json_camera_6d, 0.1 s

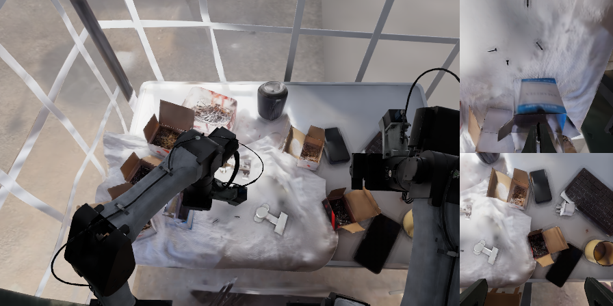R 298 37 654, 4 2 100, 100 3 -4, 92. L -83 123 814, -13 51 85, -7 85 -52, 5. Camera 903, -2 -47 -88
{"right": {"position": [0.298, 0.037, 0.654], "rotation": [0.027, -1.000, 0.016, 0.999, 0.026, -0.042], "gripper": 0.092}, "left": {"position": [-0.083, 0.123, 0.814], "rotation": [0.989, 0.128, 0.073, -0.071, 0.848, -0.525], "gripper": 0.005}}

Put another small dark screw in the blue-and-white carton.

{"right": {"position": [0.298, 0.037, 0.653], "rotation": [0.027, -1.000, 0.014, 0.999, 0.026, -0.042], "gripper": 0.092}, "left": {"position": [-0.103, 0.112, 0.803], "rotation": [0.985, 0.147, 0.088, -0.088, 0.876, -0.474], "gripper": 0.000}}
